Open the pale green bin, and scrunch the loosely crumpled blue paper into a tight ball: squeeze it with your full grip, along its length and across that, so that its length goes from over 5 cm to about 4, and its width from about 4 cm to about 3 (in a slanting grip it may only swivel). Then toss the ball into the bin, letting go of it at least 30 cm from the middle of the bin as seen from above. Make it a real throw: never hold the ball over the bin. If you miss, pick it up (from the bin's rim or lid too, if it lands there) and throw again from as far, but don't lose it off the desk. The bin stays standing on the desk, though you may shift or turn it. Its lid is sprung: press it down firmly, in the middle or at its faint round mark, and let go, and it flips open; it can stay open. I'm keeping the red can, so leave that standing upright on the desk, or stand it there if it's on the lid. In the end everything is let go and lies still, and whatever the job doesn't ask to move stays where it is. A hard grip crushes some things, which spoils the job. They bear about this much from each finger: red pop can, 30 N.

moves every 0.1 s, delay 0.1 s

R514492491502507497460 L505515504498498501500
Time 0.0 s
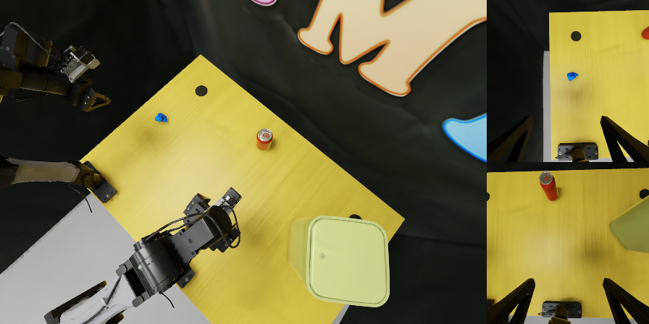C576 R486652250530589535573502432092 L389653345532589533571501430092

R528484482504515493460 L511530507496495501500
R550475470507524488460 L518552513493491503500
R567466464509530484460 L525563519493488503500
R580466462509531482460 L528568525494486503500
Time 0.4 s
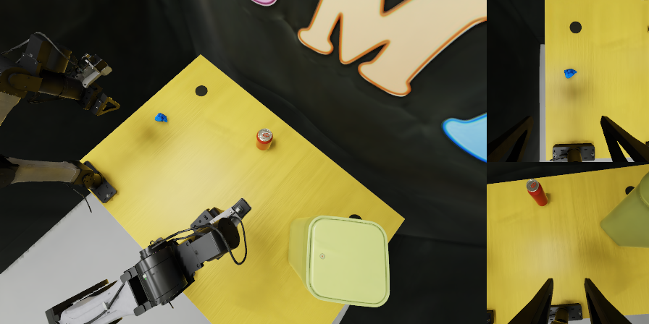C576 R494650244538587533563502422033 L392665345528592526573497432092

R586469463508530483477 L529569528495484502500
R589477465507528485500 L530567530496483502500
R591482467505526485500 L530567530496483502500
R585486470504523487500 L528563527496484501500
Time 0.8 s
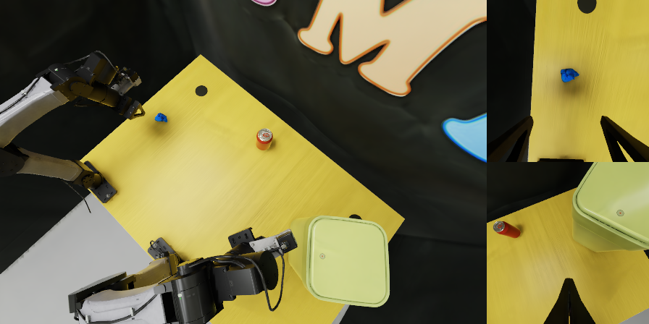C576 R519646232555580523537502407000 L401689350519596518582494443092

R580488473503520488500 L525558524497485501500
R564486478502516489500 L520544519498488501500
R550486481501513490500 L516534516499490501500
R530484487501509491500 L509520511500493501500
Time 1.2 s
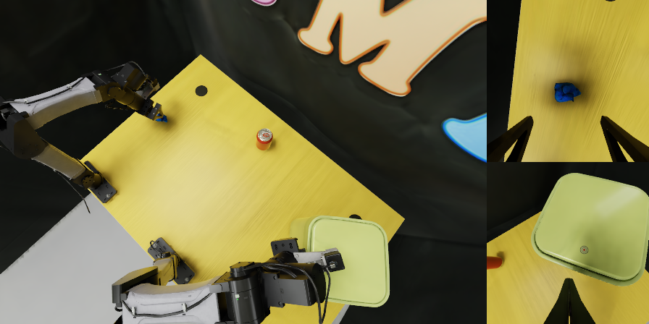C576 R542649225562577514520502402000 L409708355515598513588493454092

R517483490501506492500 L504508508502495501500
R510484493501505493500 L501501505502497501500
R509484494500504494500 L500500503
R508485494500504494500 L499500502
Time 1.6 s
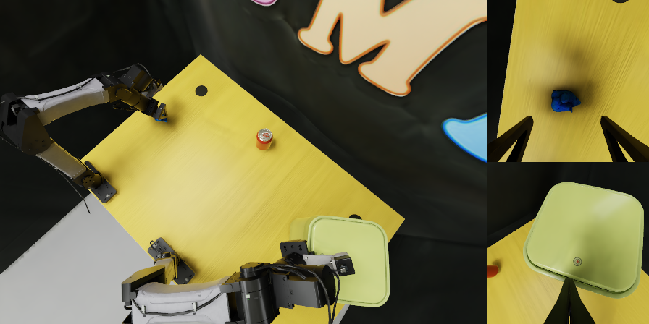C576 R546648224565575512517502401000 L410711357515598514590492458092

R508485494500504494500 L499500502
R506490495500503496500
R505493496500502497500
R503496497
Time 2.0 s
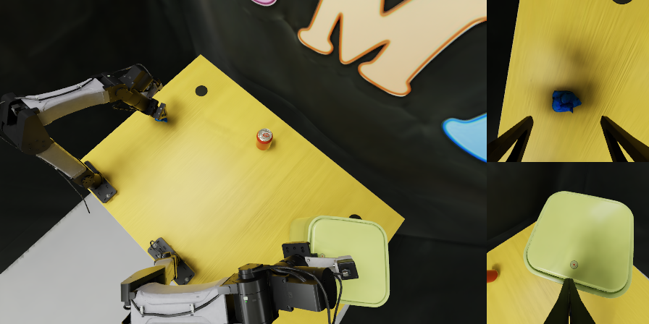C576 R547645223568573511514501401000 L410711357514598515591494458092

R502500499
hold
R500502501
R500502501
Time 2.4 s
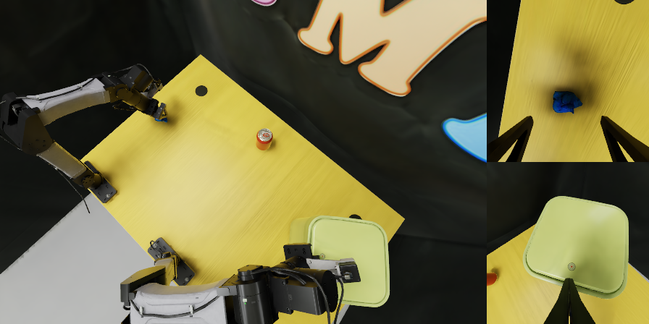C576 R548644222569571510514501401000 L410712357513598515591494458092

R500502501
hold
hold
hold
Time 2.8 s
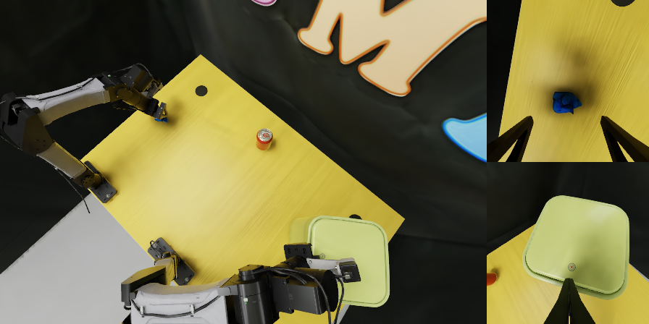C576 R548644222569572510514501401000 L410711358513598515591494458092

hold
R504504500 L499511497496500503500
R508508499 L499521495492500506500
R512511498 L499529494490499508500
R513514497 L497531492488499509500
R511516497 L495526491489499508500
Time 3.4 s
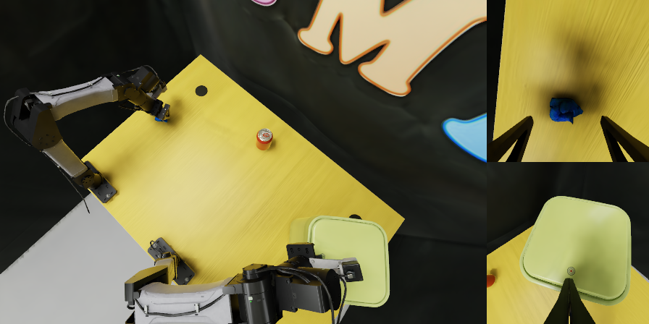C576 R550646222569572510513501401000 L411718358509599510591496459092

R509520499 L494521493491499507500
R506522500 L494515492492500506500
R504521501 L494512493493500505500
R502518501 L494508493494500504500
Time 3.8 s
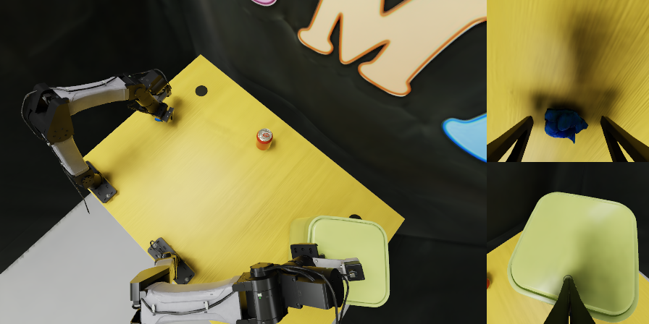C576 R553651221569572509512501401000 L411725358503600503591499459092

R500515501 L494507492495500504500
R496512500 L494504492496500503460
R492512500500498503500 L494503492496500503460
R492512500500498504500 L494502493496500503460
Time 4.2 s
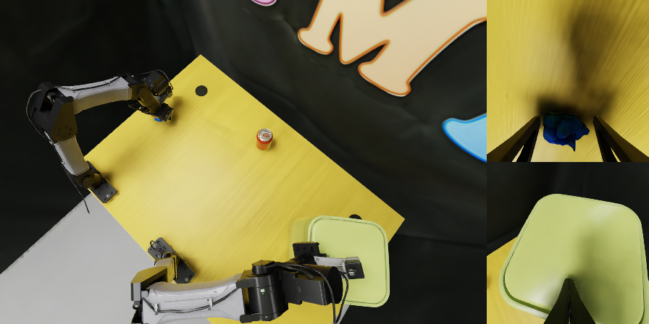C576 R555653221572569509512501401000 L411726358501600502591499459063

R491512500500498505500 L494502493496500503460
R490512500500498505500 L494502492496500503460
R490512500500498505500 L492504491496500503473
R490512499499498505500 L494503492497500502475
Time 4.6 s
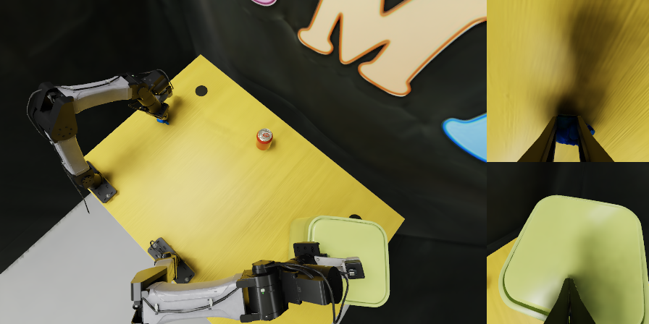C576 R556653221572568509512501401000 L411726358501600501591500459025

R490512499499499506500 L495503493497500502475
R490512499499499506500 L495503494498500501475
R491511499499499506500 L496503495
R492510499499499505500 L497503496
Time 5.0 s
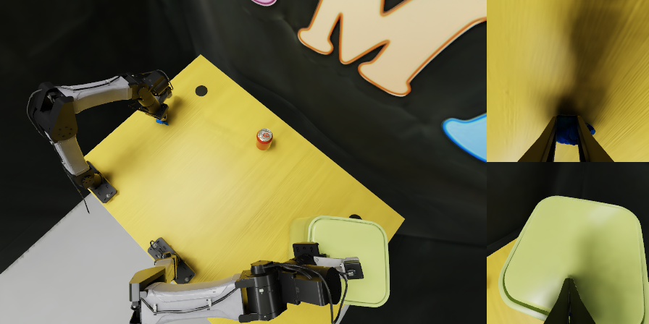C576 R556653221573568510512501401000 L411726357500600500591500459025

R493510500499499505500 L498502497
R493510500499500505500 L499501498
R494509500500500505500
R494509500500500505500
